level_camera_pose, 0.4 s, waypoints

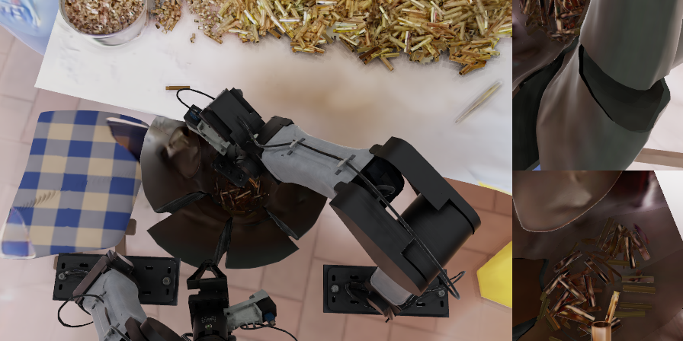R -45 858 233, -28 94 19, 56 0 83, 7. L -85 924 5, -7 71 70, 4 71 -71, 91. Camera 854, 0 97 23, 100 0 0
R489715308472594519556500583007 L479731251493571570504571429091

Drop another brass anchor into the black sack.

R488718308472593524565500576000 L479731251493571570505570429092
